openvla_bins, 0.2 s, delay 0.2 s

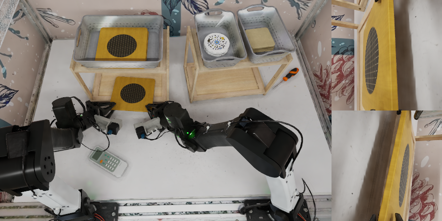R -62 -9 853, -66 -40 63, -18 -73 -66, 17. L -198 -15 850, 65 -42 63, -8 79 61, 19. Camera 808, 0 -44 -90

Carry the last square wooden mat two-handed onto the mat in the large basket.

127 126 127 128 128 128 0 128 127 128 129 128 129 0
